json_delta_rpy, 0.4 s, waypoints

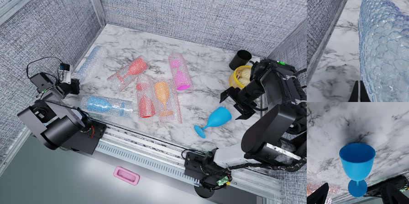R 248 -329 124, -12 10 -99, -63 -78 0, 92. L 202 440 68, 82 10 -57, 13 -99 1, 1. Camera -91 -80 710, 41 13 -90, 30 -95 0

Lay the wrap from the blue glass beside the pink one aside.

{"right": {"position": {"x": -3.2, "y": 3.7, "z": -22.5}, "grip": 1.00}, "left": {"position": {"x": -8.6, "y": 0.9, "z": -12.0}, "rotation": {"roll": -0.5, "pitch": 3.4, "yaw": 2.3}, "grip": 0.44}}
